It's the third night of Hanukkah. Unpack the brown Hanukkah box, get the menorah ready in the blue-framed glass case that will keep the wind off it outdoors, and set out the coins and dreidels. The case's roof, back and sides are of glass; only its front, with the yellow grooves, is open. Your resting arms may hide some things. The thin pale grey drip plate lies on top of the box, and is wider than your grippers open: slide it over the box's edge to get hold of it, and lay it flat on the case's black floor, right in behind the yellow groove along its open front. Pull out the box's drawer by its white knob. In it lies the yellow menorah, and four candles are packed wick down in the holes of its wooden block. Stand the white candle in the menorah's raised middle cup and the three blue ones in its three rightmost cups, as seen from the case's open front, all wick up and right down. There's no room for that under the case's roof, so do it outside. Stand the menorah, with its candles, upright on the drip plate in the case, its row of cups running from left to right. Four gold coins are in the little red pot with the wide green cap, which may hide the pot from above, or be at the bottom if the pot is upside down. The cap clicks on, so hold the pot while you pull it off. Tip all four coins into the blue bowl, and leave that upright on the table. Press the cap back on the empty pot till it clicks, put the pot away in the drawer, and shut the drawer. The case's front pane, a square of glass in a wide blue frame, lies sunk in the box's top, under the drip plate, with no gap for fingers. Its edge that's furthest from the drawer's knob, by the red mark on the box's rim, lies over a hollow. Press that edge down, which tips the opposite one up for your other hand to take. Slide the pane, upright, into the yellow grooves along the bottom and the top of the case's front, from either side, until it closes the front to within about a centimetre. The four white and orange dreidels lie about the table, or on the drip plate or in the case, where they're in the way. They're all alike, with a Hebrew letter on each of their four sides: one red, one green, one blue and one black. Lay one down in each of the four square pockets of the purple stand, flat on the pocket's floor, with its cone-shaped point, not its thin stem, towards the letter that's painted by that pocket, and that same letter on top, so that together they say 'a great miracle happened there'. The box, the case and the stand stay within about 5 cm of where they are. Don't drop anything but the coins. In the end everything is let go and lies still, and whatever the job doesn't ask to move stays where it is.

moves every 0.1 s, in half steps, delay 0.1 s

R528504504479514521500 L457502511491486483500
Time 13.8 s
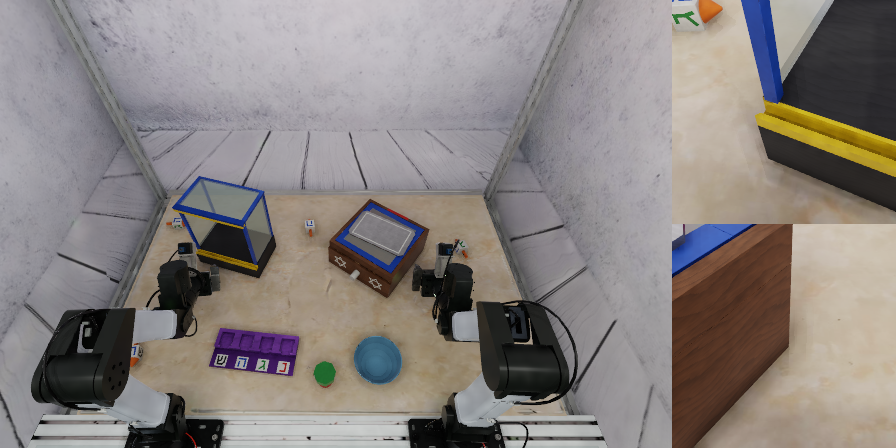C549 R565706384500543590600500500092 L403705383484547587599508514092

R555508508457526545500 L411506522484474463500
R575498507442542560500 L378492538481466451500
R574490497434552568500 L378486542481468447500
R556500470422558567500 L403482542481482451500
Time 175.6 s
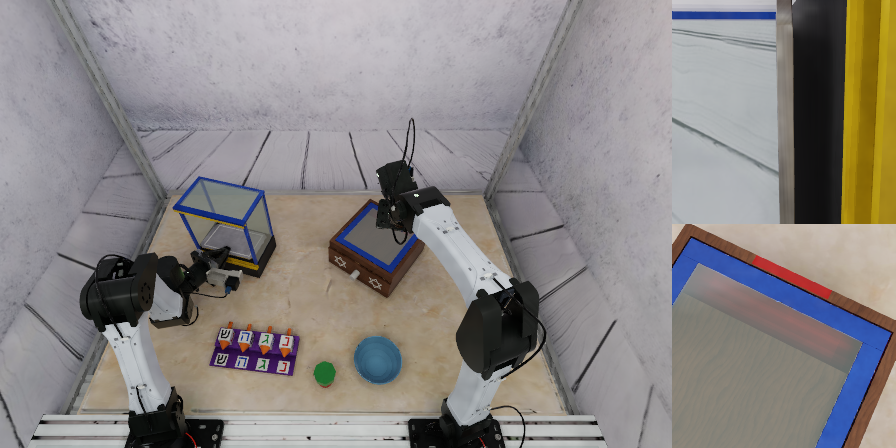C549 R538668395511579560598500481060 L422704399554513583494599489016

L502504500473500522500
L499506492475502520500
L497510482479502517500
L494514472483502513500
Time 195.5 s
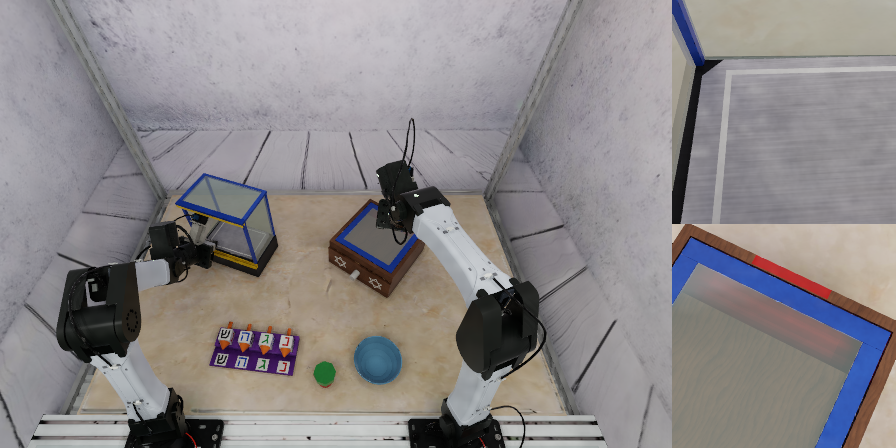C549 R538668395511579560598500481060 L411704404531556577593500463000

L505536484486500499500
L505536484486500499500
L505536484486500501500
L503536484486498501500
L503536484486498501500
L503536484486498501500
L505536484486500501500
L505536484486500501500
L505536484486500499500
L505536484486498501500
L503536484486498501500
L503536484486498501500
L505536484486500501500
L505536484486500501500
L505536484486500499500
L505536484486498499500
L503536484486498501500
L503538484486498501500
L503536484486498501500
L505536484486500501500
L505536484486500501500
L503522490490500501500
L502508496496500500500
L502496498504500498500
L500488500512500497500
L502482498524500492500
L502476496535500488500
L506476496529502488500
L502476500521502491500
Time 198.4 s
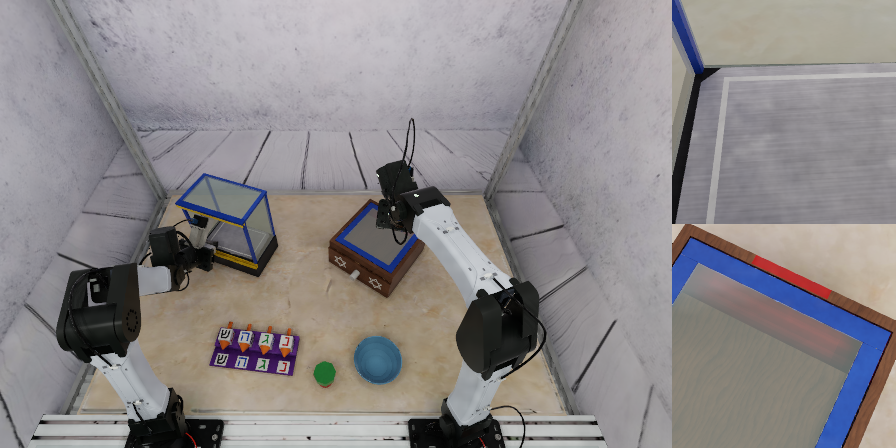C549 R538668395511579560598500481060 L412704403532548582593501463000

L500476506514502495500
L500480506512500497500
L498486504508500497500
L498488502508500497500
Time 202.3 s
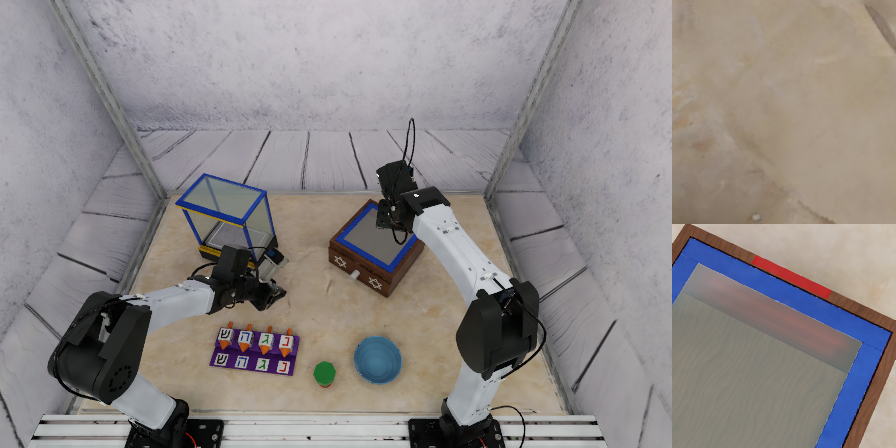C549 R538668395511579560598500481060 L467708370551576540568492427043

L598462522485488523500
L598454524489486519500
L597446512493486518500
L598440502495486516500
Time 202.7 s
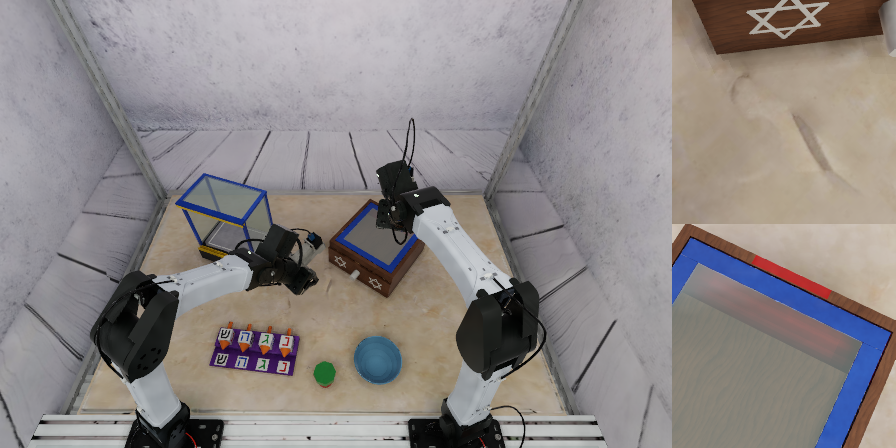C549 R538668395511579560598500481060 L487700376546580538570494429043

L589444480497490518500
L578450463497494520500
L551498477495494520500
L530540498495492518500
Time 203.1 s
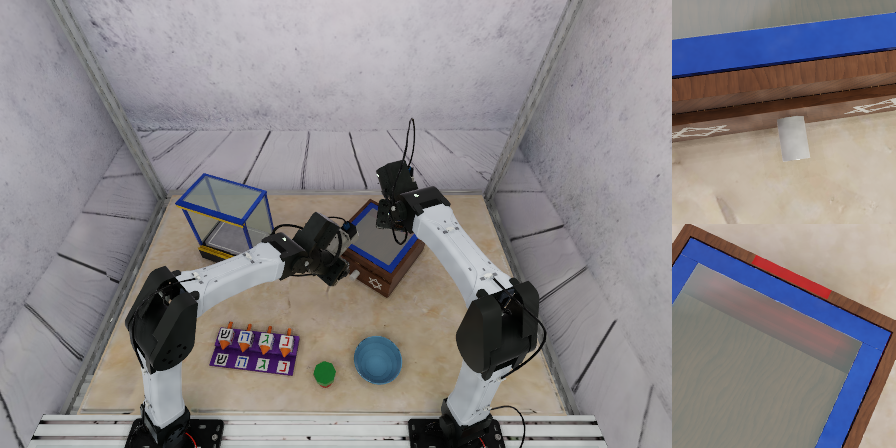C549 R538668395511579560598500481060 L506690373545581538569496428043

L503552508495492516500
L489536509497492514500
L490500505503494508500
L492482505504496504500
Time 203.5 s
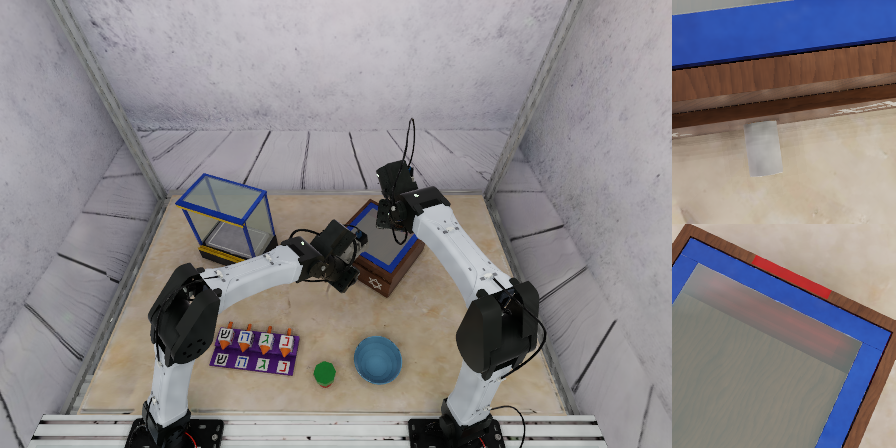C549 R538668395511579560598500481060 L507699373539585536570497429043

L492482505504496504500
L492482505504496504500
L492482505504496504500
L492482505504496504500
L492482505504498504500
L494482504504498504500
L494482502
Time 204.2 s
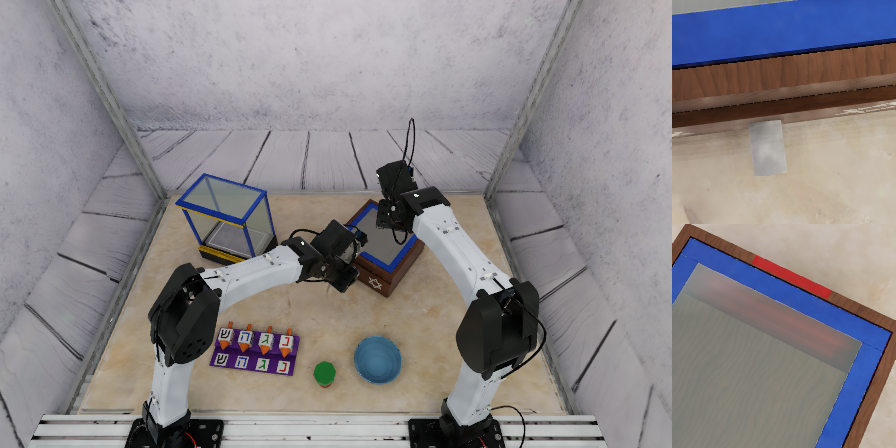C549 R538668395511579560598500481060 L507699373539585536571498430043

L494482502
L494482502
L496482502
L496482502
L496484502
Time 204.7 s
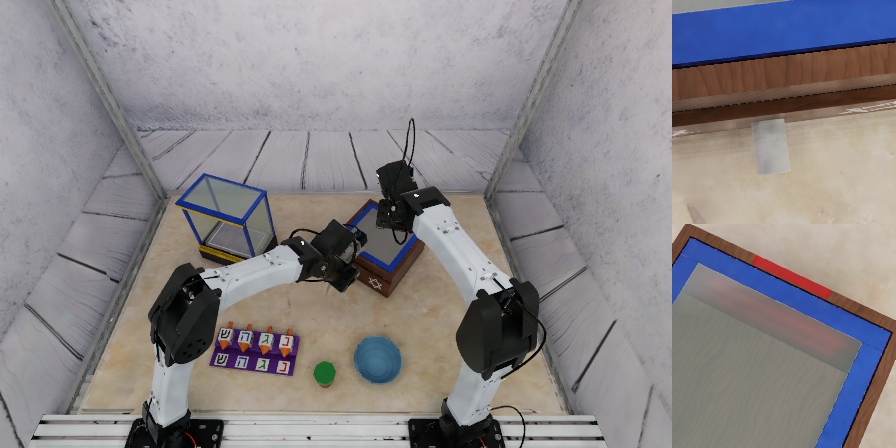C549 R538668395511579560598500481060 L507699373538585537571498430043

L496486500
L496486500
L498486500
L498486500
L498486500
L498486500
L498486500
L498486500
L498486500
L507506510
L515524519
L520534523
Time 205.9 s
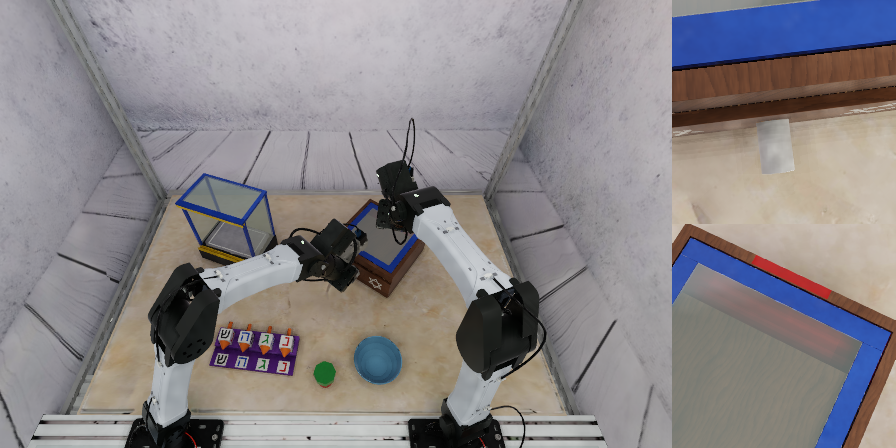C549 R538668395511579560598500481060 L507698374538585538572499430043

L522546523
L517546519
L517534519
L517524521
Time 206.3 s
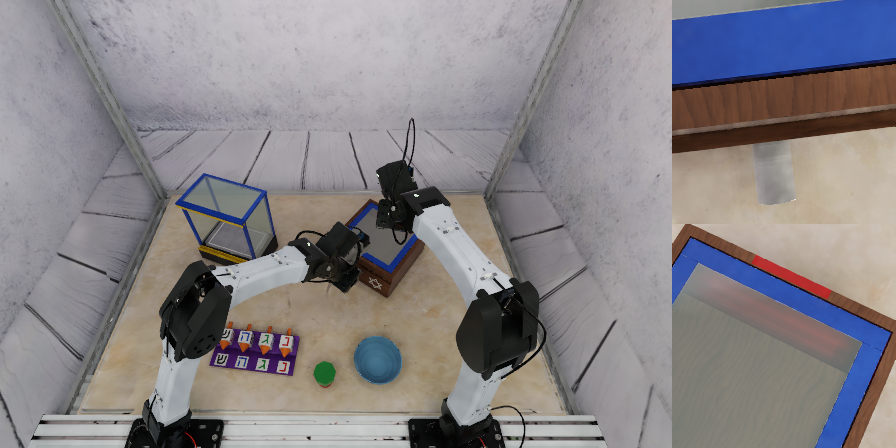C549 R538668395511579560598500481060 L509705376537586536572499430043

L517522521
L515526519
L515530517
L513530517
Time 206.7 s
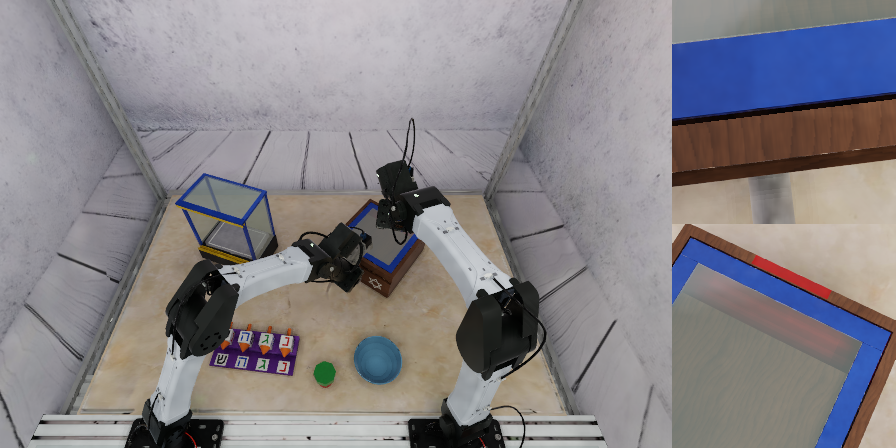C549 R538668395511579560598500481060 L511707377537585537572499430043

L513530517
L513528517
L515528519
L511524515
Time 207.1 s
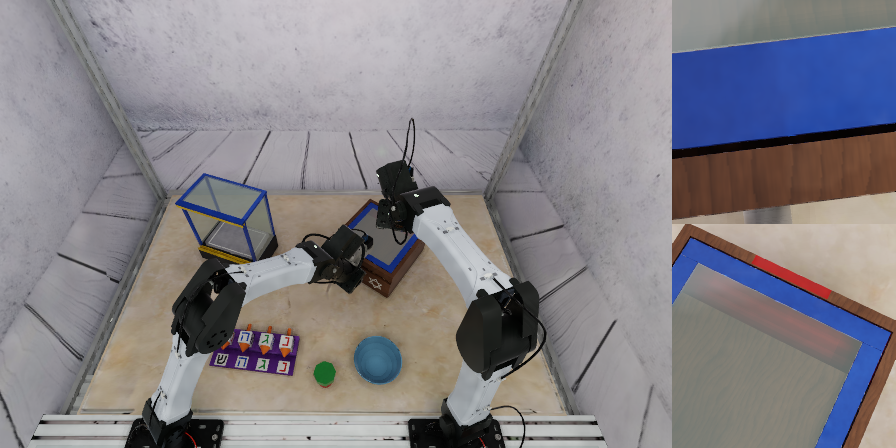C549 R538668395511579560598500481060 L512710379537585537572499430043

L509518513
L505514510
L505512510
L505512508
L503514508
L503514508
L503514508
L503514508
L503514508
L503514508
L503514508
L503514508
L502512506
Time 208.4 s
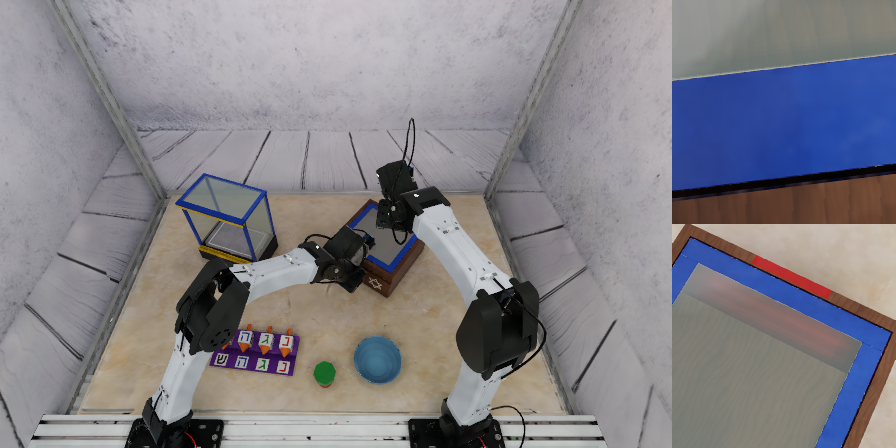C549 R538668395511579560598500481060 L513711380538585538572499430043

L502508504
L502502504
hold
hold
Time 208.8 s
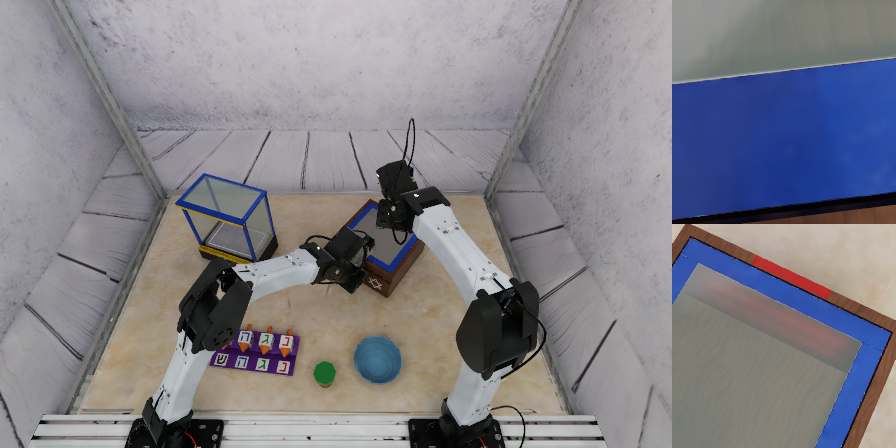C549 R538668395511579560598500481060 L513712380538585538572499430043

hold
L498502498500500502460
L498502498500500502460
L498502498500500500477
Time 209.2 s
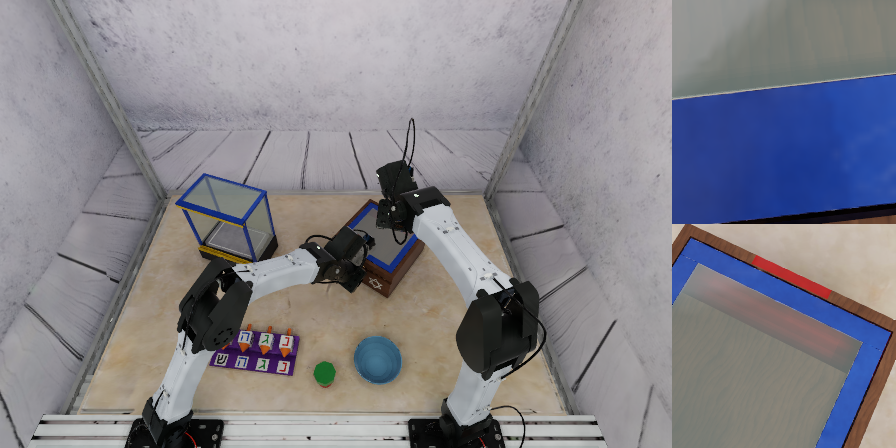C549 R538668395511579560598500481060 L512712381536584540573501431019

L503502492498504498482
L505502492498504498482
L505502492498504498482
L504502494
L504502494
L504502494
L504502494
L504502494
L504502494
L504502494
L504502494
L495498482
L486496469
L477494457
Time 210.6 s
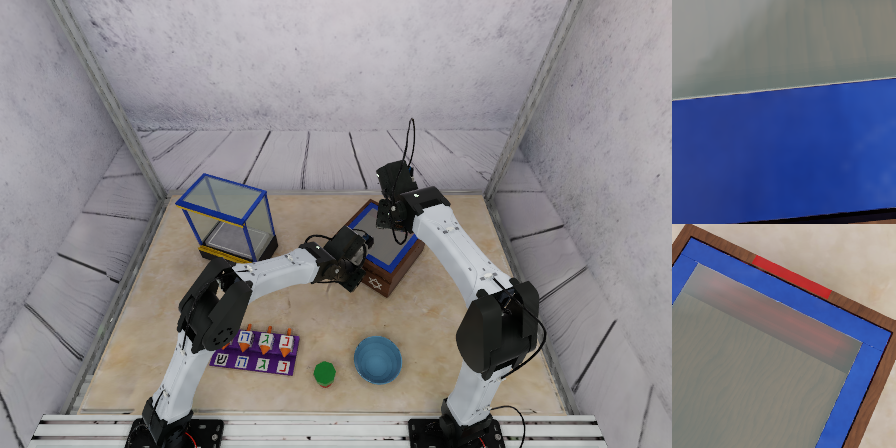C549 R538668395511579560598500481060 L512712381537584540573500432019

L469492448
L456494439
L449494429498504504490
L443494420498504506490
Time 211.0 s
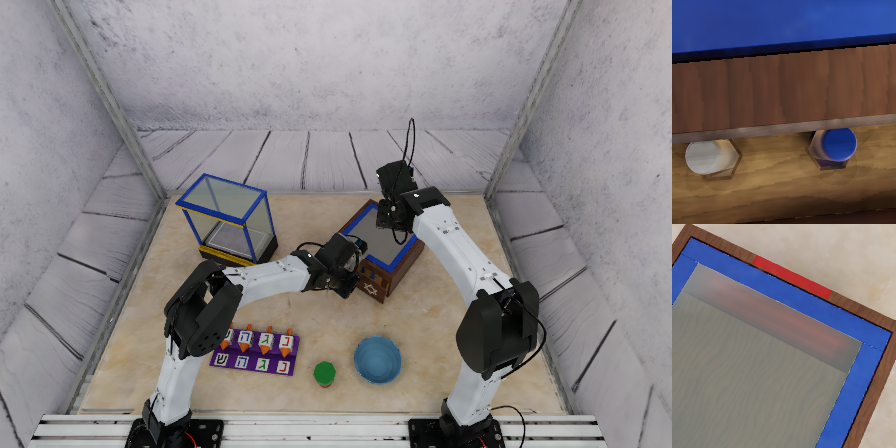C549 R538668395511579560598500481060 L507712374539583540573499432019

L441496418498504506490
L441496418498502506490
L441498418498502506490
L441498418498502506490
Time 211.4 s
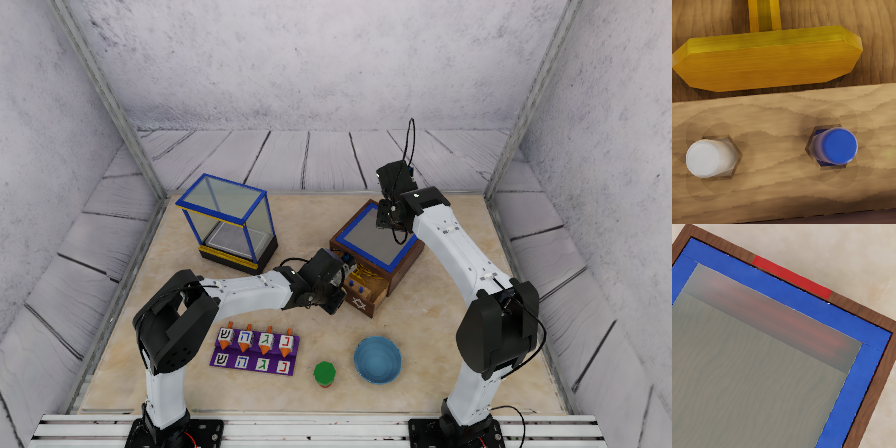C549 R538668395511579560598500481060 L499712364539583540573499432019

L439498418498502506490
L443500422498502506490
L445500425498502506490
L454498437498502506490
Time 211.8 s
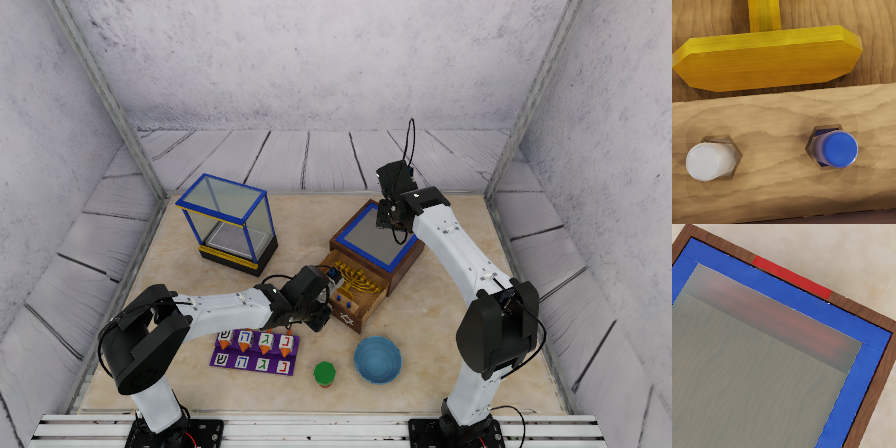C549 R538668395511579560598500481060 L491712353539583540573499432019

L460498444499502508490
L471498460499502508490
L480496471499502508490
L484496477498502506490
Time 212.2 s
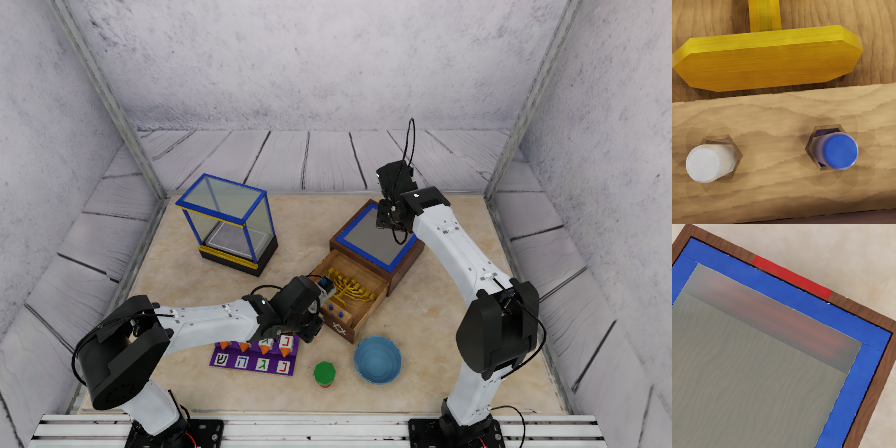C549 R538668395511579560598500481060 L487712349539583540573499432019

L487496479498502506490
L487498479498502506490
L487496479498502506490
L487496479498502506490
L487496479498502506490
L487496479498502506490
L487496479498502506490
L489498481498502506490
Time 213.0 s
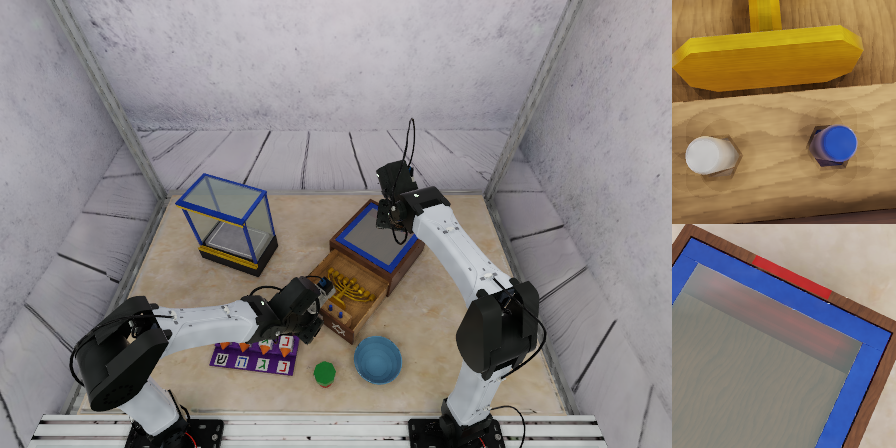C549 R538668395511579560598500481060 L487712348538584540573499432019

L493498486498504506490
L497496492
L498496494
L500496494
